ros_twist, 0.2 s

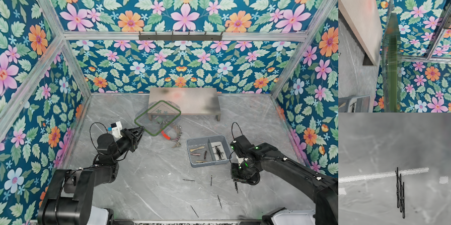R 186 -225 60, 1 1 -100, -14 -99 -1, 28. L 358 186 183, 77 -63 -10, 9 -6 99, 11. Camera -117 69 886, 63 0 -78, 0 -100 0

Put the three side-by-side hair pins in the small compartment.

right_twist: {linear: {x: -0.003, y: 0.001, z: 0.001}, angular: {x: 0.00, y: 0.01, z: -0.01}}
right_gripper: {position: 0.029}
left_twist: {linear: {x: 0.000, y: 0.000, z: 0.000}, angular: {x: 0.00, y: 0.00, z: 0.00}}
left_gripper: {position: 0.000}
